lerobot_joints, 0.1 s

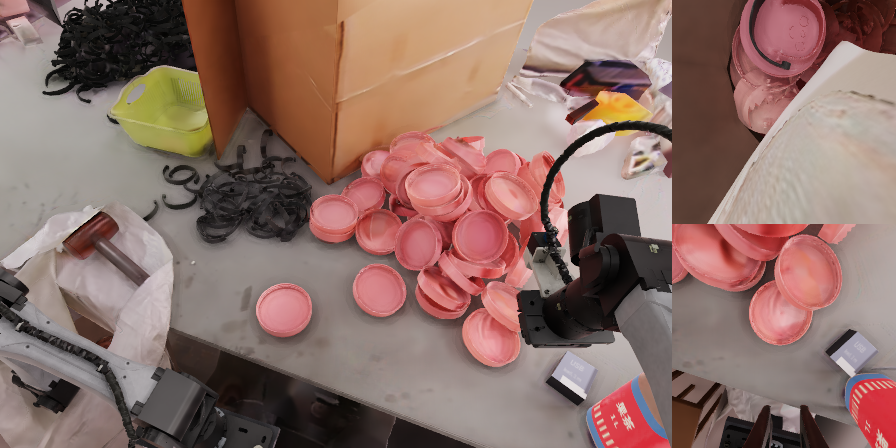R joints 7 68 64 -72 -2 -10, 225 -195 170, 23 7 -97, 30 -95 0, 21. L joints 88 149 49 25 2 10, 16 557 -231, 5 26 -96, 98 -21 -1, 3. Camera -109 -8 717, 61 18 -77, 29 -96 0
{"right_j1.pos": 7.0, "right_j2.pos": 68.4, "right_j3.pos": 63.6, "right_j4.pos": -71.8, "right_j5.pos": -2.4, "right_j6.pos": -10.0, "right_grip.pos": 23, "left_j1.pos": 88.2, "left_j2.pos": 149.3, "left_j3.pos": 49.4, "left_j4.pos": 25.1, "left_j5.pos": 2.4, "left_j6.pos": 10.0, "left_grip.pos": 3}

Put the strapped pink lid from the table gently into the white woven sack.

{"right_j1.pos": 7.0, "right_j2.pos": 68.4, "right_j3.pos": 63.6, "right_j4.pos": -71.8, "right_j5.pos": -2.4, "right_j6.pos": -10.0, "right_grip.pos": 23, "left_j1.pos": 88.6, "left_j2.pos": 161.7, "left_j3.pos": 56.9, "left_j4.pos": 32.3, "left_j5.pos": 2.8, "left_j6.pos": 10.2, "left_grip.pos": 0}
